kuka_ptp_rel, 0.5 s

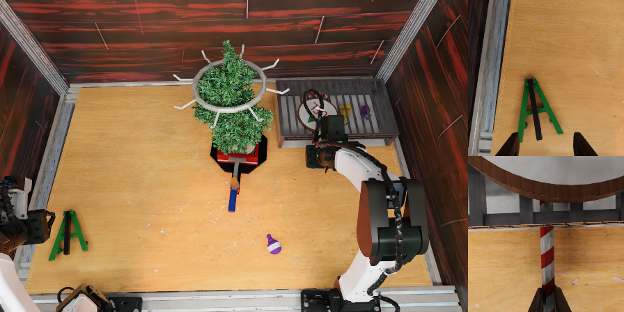R joints 6 107 64 -22 1 2, 418 -298 46, 42 -1 -91, -2 -100 0, 10. L joints 47 55 54 -62 23 36, 199 413 207, 57 5 -82, 7 -100 0, 42. Camera -20 -46 924, 46 0 -89, -2 -100 -2

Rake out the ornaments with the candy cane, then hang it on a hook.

R: PTP_REL {A1 0.03, A2 0.78, A3 0.82, A4 -0.27, A5 0.12, A6 0.01}
R: GRIP(0.0)
L: GRIP(41.1)
